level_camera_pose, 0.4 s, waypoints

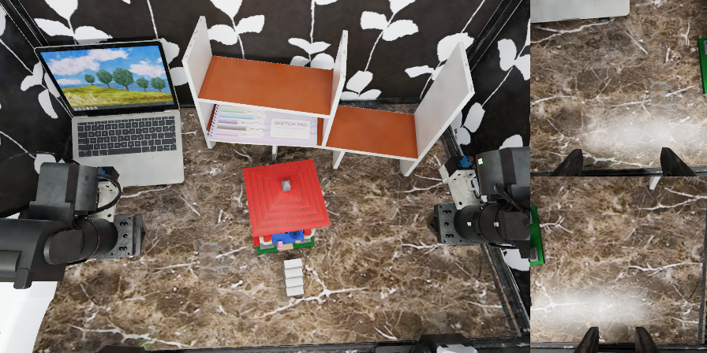R 331 569 221, -1 93 37, 100 0 4, 31. L -254 568 199, 2 92 39, 100 -3 2, 64. Camera 818, 0 87 49, 100 -1 0
R583642305499593537600500504031 L437642300502592539600497502064

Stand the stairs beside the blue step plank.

R583642305498593537600500504032 L435642299499593537600500504064
